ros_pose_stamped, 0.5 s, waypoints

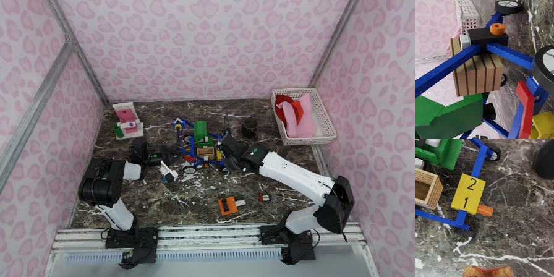R 265 -103 194, 59 2 -81, 31 -93 20, 23. L 318 118 115, 29 -93 -21, -6 20 -98, 0. Camera -178 11 986, 55 -1 -83, -2 -100 0
right_pose: {position: {x: 0.2649, y: -0.1031, z: 0.1938}, orientation: {x: 0.934, y: 0.181, z: 0.305, w: 0.048}}
right_gripper: {position: 0.0228}
left_pose: {position: {x: 0.3179, y: 0.1181, z: 0.1147}, orientation: {x: -0.116, y: 0.770, z: -0.621, w: 0.093}}
left_gripper: {position: 0.0000}

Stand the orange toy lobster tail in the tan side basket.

right_pose: {position: {x: 0.3071, y: -0.0280, z: 0.2145}, orientation: {x: 0.893, y: 0.062, z: 0.445, w: 0.004}}
right_gripper: {position: 0.0000}
left_pose: {position: {x: 0.3177, y: 0.1181, z: 0.1150}, orientation: {x: -0.115, y: 0.770, z: -0.621, w: 0.094}}
